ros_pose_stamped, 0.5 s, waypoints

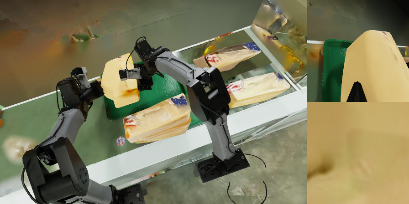R 463 1 95, 24 48 -84, 97 -14 19, 80. L 486 161 139, 71 -48 -51, -22 -84 49, 0. Camera 3 2 770, 44 -5 -90, -30 -95 -9
right_pose: {position: {x: 0.4631, y: 0.0015, z: 0.0948}, orientation: {x: -0.710, y: -0.647, z: -0.260, w: 0.102}}
right_gripper: {position: 0.0799}
left_pose: {position: {x: 0.4856, y: 0.1607, z: 0.1386}, orientation: {x: 0.868, y: 0.007, z: 0.409, w: 0.281}}
left_gripper: {position: 0.0000}

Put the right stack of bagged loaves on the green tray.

right_pose: {position: {x: 0.4605, y: 0.0213, z: 0.1097}, orientation: {x: -0.704, y: -0.641, z: -0.286, w: 0.109}}
right_gripper: {position: 0.0804}
left_pose: {position: {x: 0.4794, y: 0.1240, z: 0.1322}, orientation: {x: 0.866, y: -0.023, z: 0.385, w: 0.318}}
